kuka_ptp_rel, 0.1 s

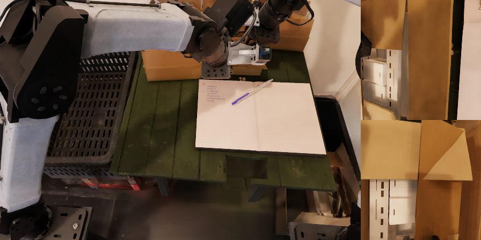R joints 16 129 111 -55 -14 -76, 478 -131 76, 21 32 -92, 97 2 23, 20. L joints -46 125 97 -28 -12 51, 405 -66 68, 52 -26 -81, -84 0 -54, 27. Camera -65 -11 550, 52 7 -85, 8 -100 -4

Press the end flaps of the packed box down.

R: PTP_REL {A1 -0.13, A2 1.17, A3 3.66, A4 -2.42, A5 -0.02, A6 -0.10}
R: GRIP(14.1)
L: PTP_REL {A1 0.77, A2 1.68, A3 2.73, A4 -0.76, A5 0.21, A6 0.58}
L: GRIP(28.5)
